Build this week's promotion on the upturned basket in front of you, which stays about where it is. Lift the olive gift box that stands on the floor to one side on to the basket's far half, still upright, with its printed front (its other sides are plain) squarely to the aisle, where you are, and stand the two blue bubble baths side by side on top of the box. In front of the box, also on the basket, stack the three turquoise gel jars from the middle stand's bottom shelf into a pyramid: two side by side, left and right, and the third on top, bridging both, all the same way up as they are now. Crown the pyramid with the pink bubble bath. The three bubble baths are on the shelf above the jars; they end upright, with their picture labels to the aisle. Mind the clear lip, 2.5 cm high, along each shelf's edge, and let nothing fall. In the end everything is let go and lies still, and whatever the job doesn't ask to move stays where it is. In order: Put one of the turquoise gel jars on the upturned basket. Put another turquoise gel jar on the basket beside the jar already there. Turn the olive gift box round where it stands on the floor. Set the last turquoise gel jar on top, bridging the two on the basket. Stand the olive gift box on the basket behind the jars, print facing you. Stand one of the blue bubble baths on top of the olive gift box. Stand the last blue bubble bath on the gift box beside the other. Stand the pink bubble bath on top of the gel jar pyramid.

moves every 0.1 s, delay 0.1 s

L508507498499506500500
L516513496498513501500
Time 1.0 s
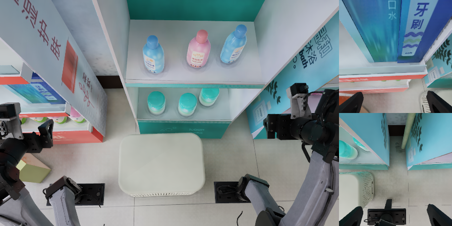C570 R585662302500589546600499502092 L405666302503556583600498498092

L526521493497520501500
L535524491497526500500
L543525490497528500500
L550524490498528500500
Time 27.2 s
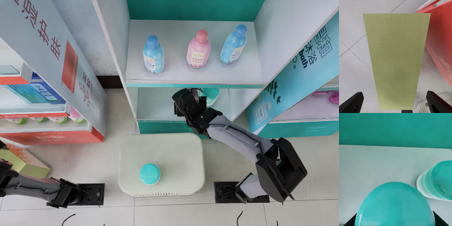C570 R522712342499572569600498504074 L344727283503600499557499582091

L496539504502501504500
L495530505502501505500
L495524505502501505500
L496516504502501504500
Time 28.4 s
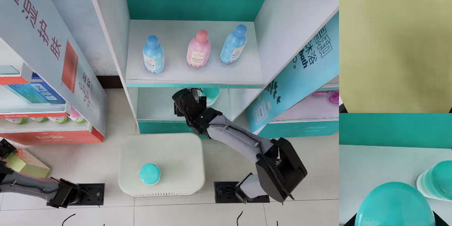C570 R522712342499572569600498504074 L343741283501600500557500582091

L500501500500500500460
L499500499499500501479
L499500498499500501484
L499500499499500501484
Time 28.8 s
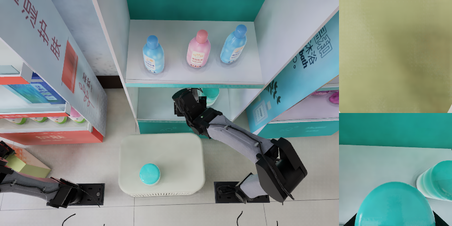C570 R522712342499572569600498504074 L343741283501600501557498582068

L500500499499500500484
L497485500500499502490
L493471502501499504490
L491466503502499505490
L490460504502495506490
L489453504503491507490
L490454504503484507490
L489456504504479508490
L489458504504474509490
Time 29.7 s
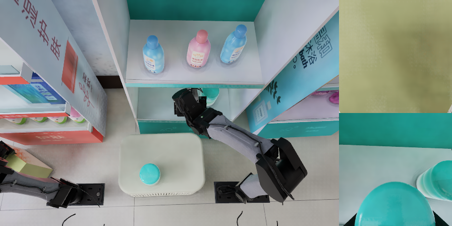C570 R522712342499572569600498504074 L345740283504600500551498586068

L490460504504472509490
L491462503504470509490
L493464502504470508490
L495466501504469508490
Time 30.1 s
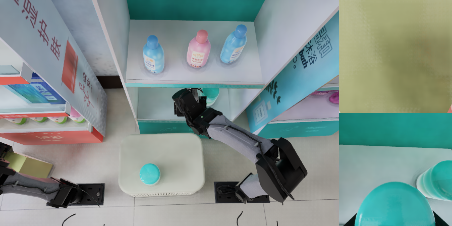C570 R522712342499572569600498504074 L345738283502600501530499595068

L498469499503469507490
L499470499503469506490
L497471499503469506490
L496470500503469507490
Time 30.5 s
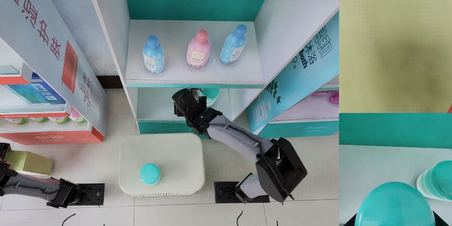C570 R522712342499572569600498504074 L347737283502600501503499600068

L497470500504469507490
L497470499504469508490
L496470500504469508490
L495471500504469508490
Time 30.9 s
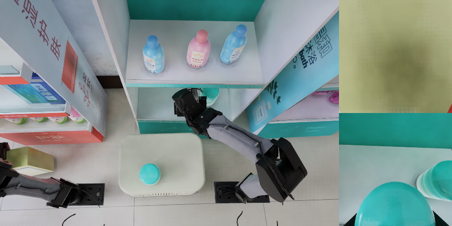C570 R522712342499572569600498504074 L349737283502600500477500597068

L494472501504469508490
L494472501504469508490
L494472501504469508490
L493472501504469508490
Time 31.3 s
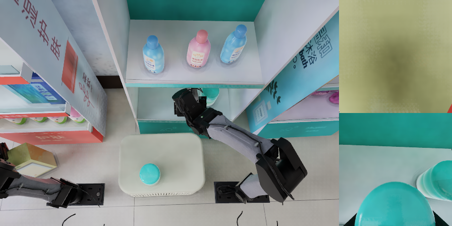C570 R522712342499572569600498504074 L351737283503600500452501588068

L493472502504469508490
L493473501504469508490
L494473501504469508490
L494474501504469508490
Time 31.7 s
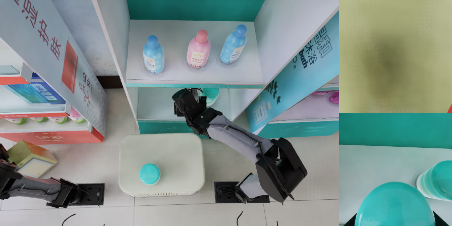C570 R522712342499572569600498504074 L352737283503600500431502572068

L494474501504469508490
L493474501504473508490
L492474502503476508490
R496494486500495500490 L491478503503483508490
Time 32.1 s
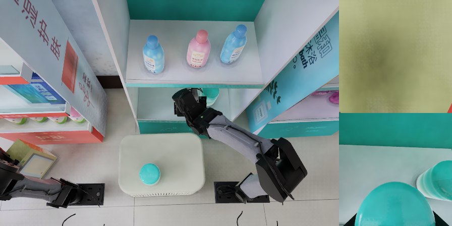C570 R522712342499572569600498504074 L353737282503600500415502553068

R492489473500489500490 L490482503503489508490
R493487473500489501490 L490482503503493508490
R488477468502485502490 L490485503503495508490
R488473466503484502490 L489488504503496508490
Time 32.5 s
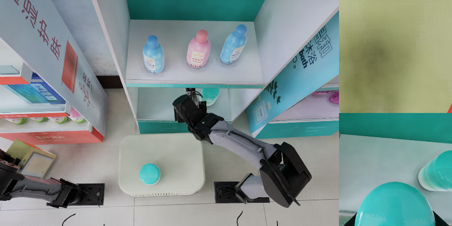C570 R521713336494573568599498511074 L353738282502600500411502545068

R489477463502483500490 L489489504503497508490
R489481458500481499490 L488491504503497507490
R489484456499481498490 L488494504502497507490
R492488458499482498490 L488495504502497506490
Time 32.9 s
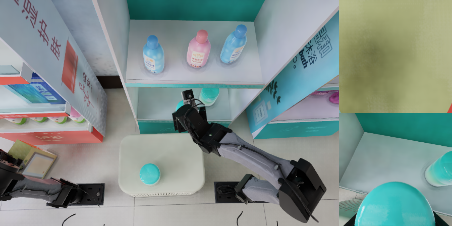C570 R517706325482571568597500526074 L353740282501600501410500544068

R492491456499481498490 L488498504502497506490
R492493454499481498490 L489501504501497505490
R494495464499485498490 L489498503501497505490
R495495469500487498490 L497500500500497501490
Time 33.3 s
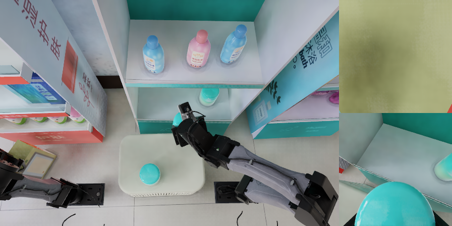C570 R514704312471571564591500542074 L352741283499600501410499544068

R497496474500489499490 L503501496498498498490
R495497465500485499490 L503501496498498498490
R493497457500482499490 L502500497
R493496461500484499490 L502500497
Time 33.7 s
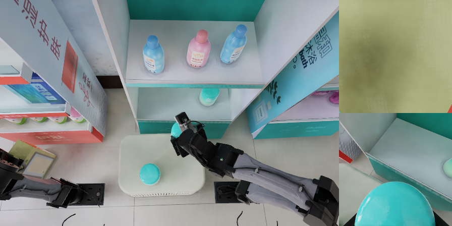C570 R513704303464572560585500552074 L352741283499600501410499544068

R493497460500483499490 L502500497499498499524
R494499459500483499490 L501500496499498499524
R495500461500484499490 L502500496498498499518
R496499465500485499490 L502500497
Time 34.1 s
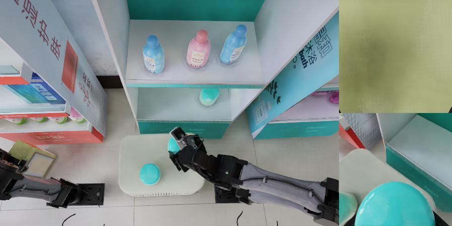C570 R510704290454572552575500566074 L352741283499600501410499544091

R497499469501487499490 L502500498
R496500467501486499490 L501499497
R495502464501486499490 L501499497
R498500476501490499490 L501499497
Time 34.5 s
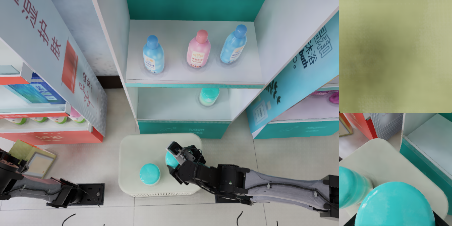C570 R507705279447572545564500577074 L353742283500600501410499543091

R498503481501493500490 L502499498
R498505485501495500490
R496507483501494501490
R494504485501495502490
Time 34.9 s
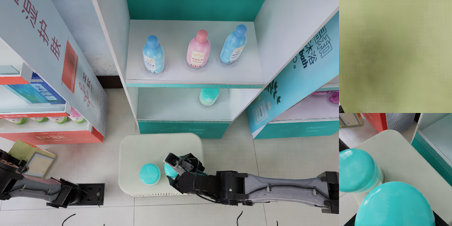C570 R507709272445574539556498583074 L353742282500600500409500542091

R492502493501498504490
R491501498501500504490
R491502501501501504490
R492503501501501503490
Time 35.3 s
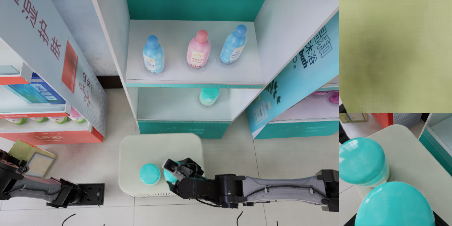C570 R506711268444574536552498585074 L353742282501600499409501542091

R492503500501501504490
R492502500501501504490
R493500500501501504490
R493497501501501504490
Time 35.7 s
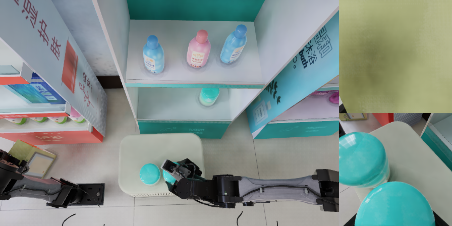C570 R505714268444574536552498586074 L353742282501600499409501542091

R494495501502501504490
R495495501501501503490
R496495501501501503490
R497495501
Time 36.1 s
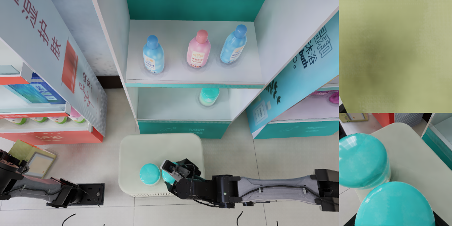C570 R505715268443573536552498586074 L353742282501600499409501542091

R497496501
R498496501
R498497501
hold
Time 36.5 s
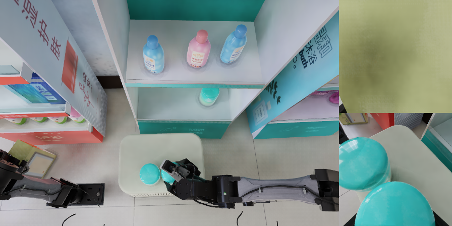C570 R504714268442572537552499585074 L353742282501600499409501542091

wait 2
R500503500
R500506500
R500510500
R501513500
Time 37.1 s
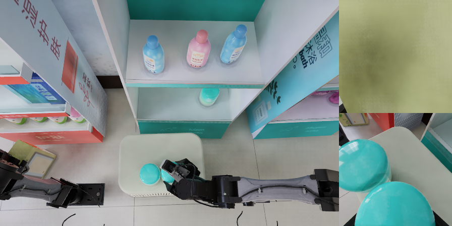C570 R504714269441572537553499585074 L353742282501600499409501542091

R503514499500500497490
R506513498500500496490
R507514498499499495519 L499485501
R508513498499499494519 L499470501
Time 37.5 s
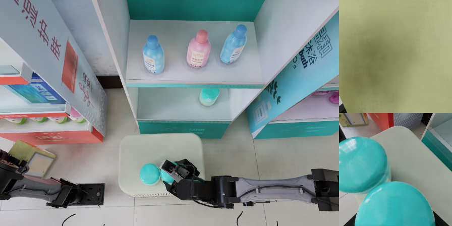C570 R503715269440571538553499585076 L353742282501600499409501542091

R508514498498499494515 L499465501
R511516497498499493500 L501457499
R512517497498499492500 L506456497
R512517497498499492500 L508455496
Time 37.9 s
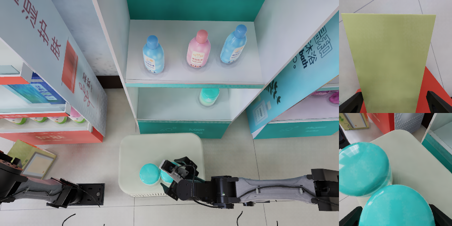C570 R502714269439569539553500585092 L351731283498600501409498542091

R512517497498499492500 L508469496499510497500
R511515497498499492500 L509483495499520497500
R514497494499499494500 L510495495498535497500
R515479491499499497500 L508498497499547498500
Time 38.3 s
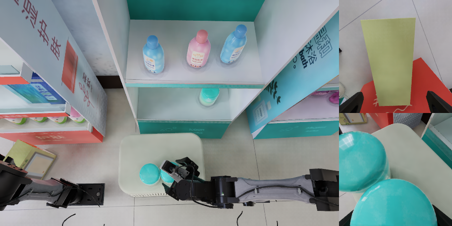C570 R504717269442572538553497585092 L352722283499600500413499550091

R512470490 L505497499500545499500
R511455493500501504500 L503498499500550499500
R514452496501504504500 L503498499500554500500
R515459498501504502500 L502497500501548500500
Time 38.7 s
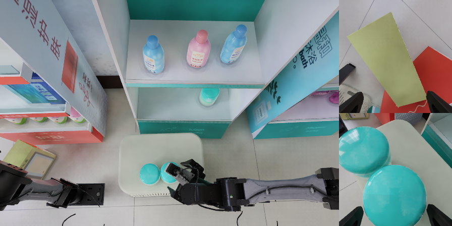C570 R509711265443574536551498586092 L353722281501600500442501581091

R519463507502509502500 L501497500501553500500
R523467517502513501500 L501497500501560500500
R522471522503515502500 L501498500501567500500
R517473524503515504500 L500498501501571500500
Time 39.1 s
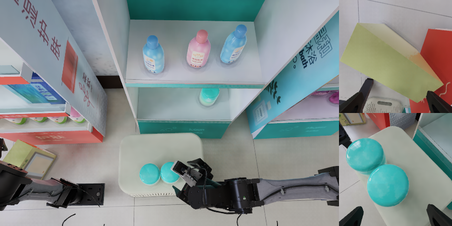C570 R513703266445573540557498582092 L354722280501600499488501599091

R517479530504517504500 L500498501501573501500
R517483535504518504500 L500497501501574501500
R519484541504519505500 L500497501501569501500
R520486544504519505500 L499498500501564501500
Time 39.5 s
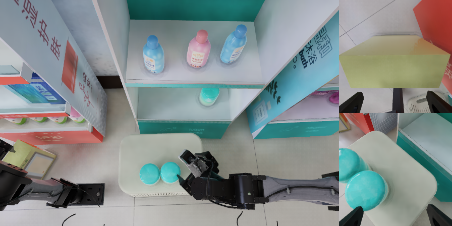C570 R518701275452573549570497571092 L354722279502600499552500586091

R518489540505516505500 L499498500501556501500
R515494537505513504500 L499497501502559500500
R512498536505511503500 L500498501502564500500
R510499536505509504500 L500497502502569500500
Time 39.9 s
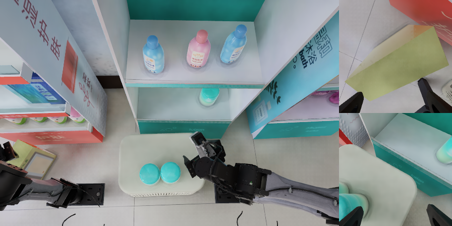C570 R526700289464571561585498553092 L352722278502600499589499545091

R507498534505507504500 L500498502502572500500
R506500536506506504500 L499498502502561500500
R506500539506507504500 L499497502502549500500
R507500541506507504500 L500497502502538501500
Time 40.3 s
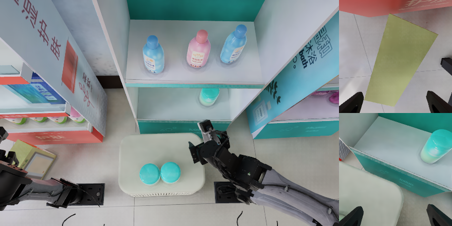C570 R532703301473569567592498540092 L351722277502600499599498486091

R506500542507507504500 L498498499506525499500
R506498543508507504500 L496499497510516497500
R507497543509507504500 L495499494514509496500
R507495546509507504500 L496499496518506494500
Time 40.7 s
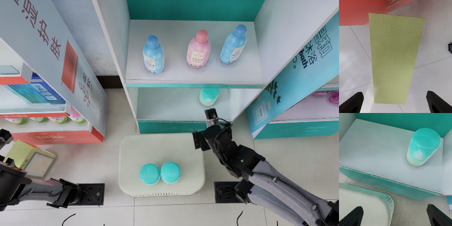C570 R538708313483569570597497526092 L349722275502600500593498464091

R508496546509507504500 L497500500521505492500
R508495544509506504500 L497500503521505492500
R503492534510503504500 L500501506518505493500
R501490531510502503500 L503503508517505492500
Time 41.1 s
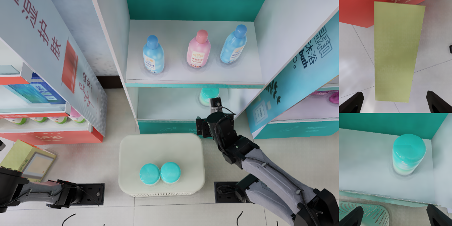C570 R543712325492568573599497514092 L347722271505599513593500464091

R500490528509502502500 L504502508516505492500
R502492527508503502500 L503502506515504492500
R502490525507502502500 L503502506514503493500
R501486524508502502500 L504501507513503494500
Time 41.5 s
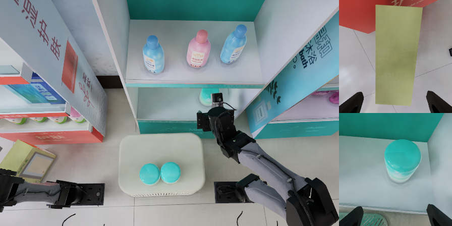C570 R545714330495566575600497509092 L346723270509597522592500462091

R500485522508501502500 L505501507512502494500
R498484521508501502500 L504500507511502495500
R499483522508501502500 L504501507511501494500
R499483522508501501500 L504501507511501494500
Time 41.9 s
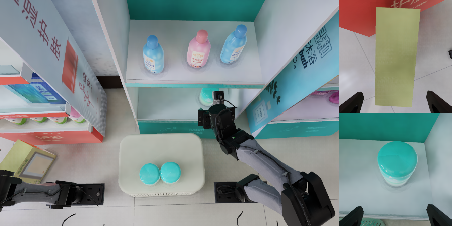C570 R546716333498566575600498505092 L346723270511596527592500461091

R499481522508501501500 L504501507510501494500
R497479520509500501500 L504500507509501495500
R497477519509500502500 L504500508508501496500
R496477518509499502500 L505500508508501496500
